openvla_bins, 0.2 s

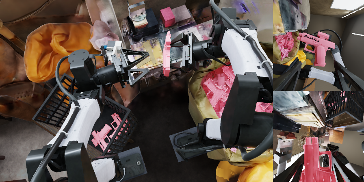R 104 -114 643, -83 5 56, -5 98 -17, 64. L 25 -83 599, 94 -33 8, -7 -42 -90, 81. Camera 694, -12 -32 -94

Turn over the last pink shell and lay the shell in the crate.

128 128 128 128 128 128 134 128 128 128 128 128 127 229
